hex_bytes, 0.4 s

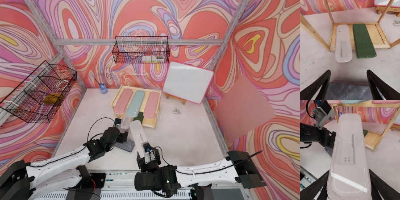R -30 649 168, -38 48 79, 91 6 41, 69. L -189 702 315, 21 62 76, 97 -1 -26, 82. Camera 795, 0 77 63, 100 0 0

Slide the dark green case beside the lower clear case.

81C870A506E282A863B1180D7867B58018017E51D0
